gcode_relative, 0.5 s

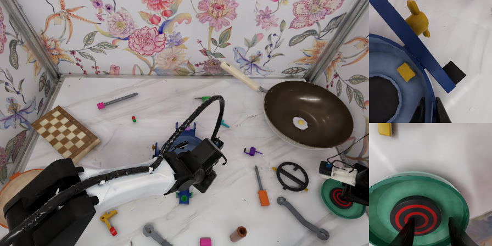R 227 -502 31, 6 -3 -100, 87 -50 7, 45. L 283 -62 37, 37 -34 -86, -66 -75 1, 14. Camera 8 8 696, 58 -1 -81, 0 -100 1

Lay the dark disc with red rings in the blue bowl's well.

T1 G91 G1 X8.6 Y-5.2 Z7.2 A-1.0 B-2.0 C0.2 S87.8
T2 G91 G1 X0.0 Y0.0 Z0.0 A0.0 B0.0 C0.0 S14.3
